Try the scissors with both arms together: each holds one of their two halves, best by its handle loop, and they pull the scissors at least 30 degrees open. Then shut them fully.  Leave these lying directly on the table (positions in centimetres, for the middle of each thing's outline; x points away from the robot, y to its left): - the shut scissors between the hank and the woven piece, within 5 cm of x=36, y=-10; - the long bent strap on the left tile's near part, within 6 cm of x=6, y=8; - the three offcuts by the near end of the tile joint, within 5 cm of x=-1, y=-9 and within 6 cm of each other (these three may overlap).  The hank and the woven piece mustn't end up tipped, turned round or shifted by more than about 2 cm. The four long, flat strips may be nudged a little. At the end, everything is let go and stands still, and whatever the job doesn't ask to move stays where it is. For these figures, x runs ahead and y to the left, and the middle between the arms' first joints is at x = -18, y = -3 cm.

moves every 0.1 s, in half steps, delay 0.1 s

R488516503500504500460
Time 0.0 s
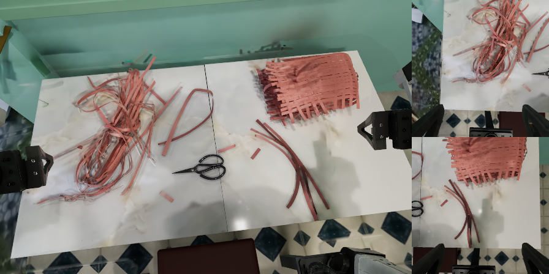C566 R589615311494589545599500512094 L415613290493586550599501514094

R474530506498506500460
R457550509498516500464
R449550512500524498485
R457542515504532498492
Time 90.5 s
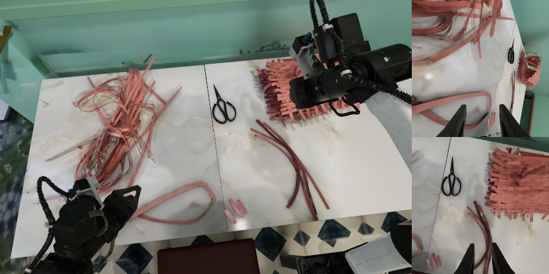C566 R553631339489591540595498531021 L455661287532560573551424540040

R505504492
R502502496
hold
hold
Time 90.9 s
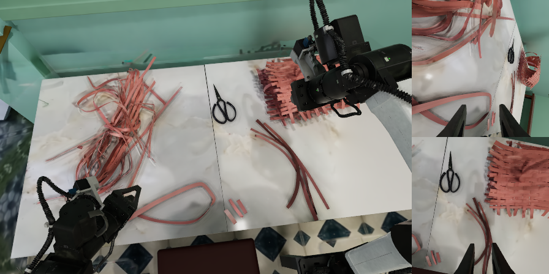C566 R554632338489592538595498532021 L455661287532560573551424540040

hold
hold
hold
hold
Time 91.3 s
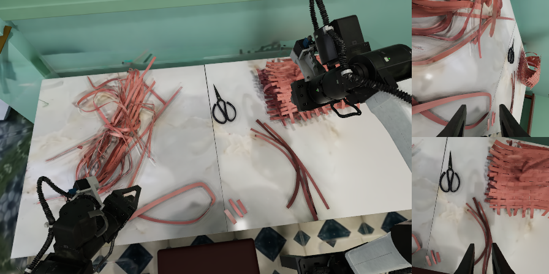C566 R554632338489592538595498531021 L455661287532560573551424540040

hold
hold
hold
hold
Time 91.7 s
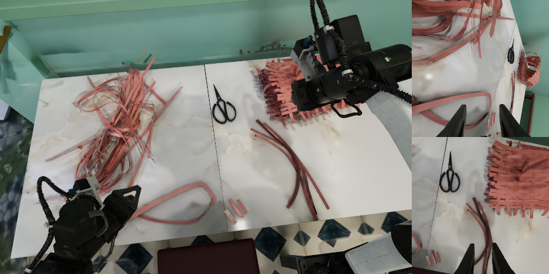C566 R554631338489592538595498531021 L455661287532560573551424540040

hold
hold
hold
hold
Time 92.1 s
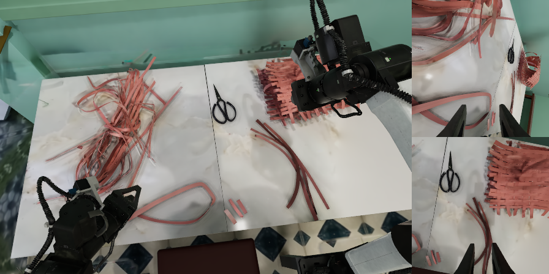C566 R554631338489592538595498531021 L455661287532560573551424540040

done
